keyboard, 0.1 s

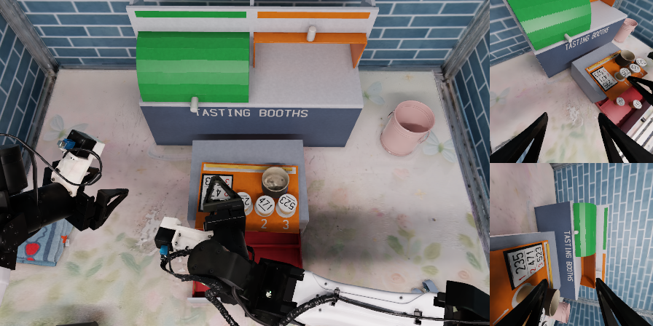R -56 637 259, -23 24 94, 4 -97 25, 67. L -246 608 269, 47 65 59, 81 -6 -58, 71. Camera 867, -1 89 45, 100 1 0

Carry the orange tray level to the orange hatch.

R> d7 f6 s10 i2 e1 l1 x1 L> f1
